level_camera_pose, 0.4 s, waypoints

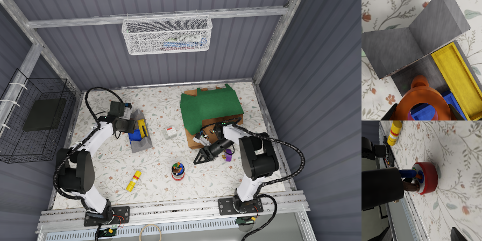R 70 887 291, -76 50 -41, 39 86 34, 61. L -285 885 487, 9 90 44, 98 -1 -19, 51. Camera 962, -1 86 51, 100 1 0
R518722323424550459539586534061 L429721372509590544598499481051

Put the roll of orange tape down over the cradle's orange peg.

R518722323423550459539586533060 L429722376511586549598499480047
